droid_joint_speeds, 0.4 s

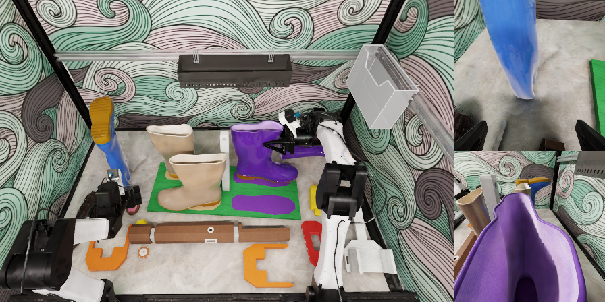R joints -6 133 125 -80 -82 -88, 468 -183 244, 11 98 -14, 99 -11 0, 56. L joints 0 88 25 32 -11 -3, 379 341 64, 83 20 -52, 21 -98 -5, 94. Camera -127 -56 888, 64 1 -77, 0 -100 -1

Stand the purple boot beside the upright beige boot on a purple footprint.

[0.00, -0.01, -0.11, 0.11, 0.00, 0.00, 0.83, 0.00, 0.00, 0.00, 0.00, 0.00, 0.00, 0.00]
